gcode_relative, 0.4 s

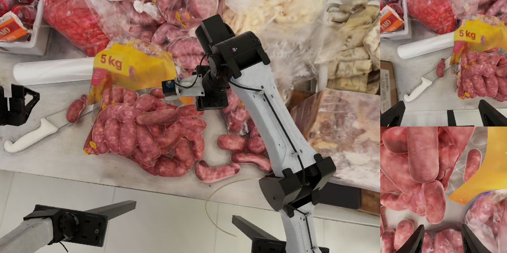R 374 -2 134, -10 30 -95, 96 27 -1, 49. L 275 351 308, 49 -2 -87, -2 -100 1, 95. Camera 155 -7 777, 22 3 -98, 14 -99 1

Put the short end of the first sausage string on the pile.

T1 G91 G1 X-3.1 Y3.4 Z-6.8 A-0.5 B-0.1 C0.1 S47.5
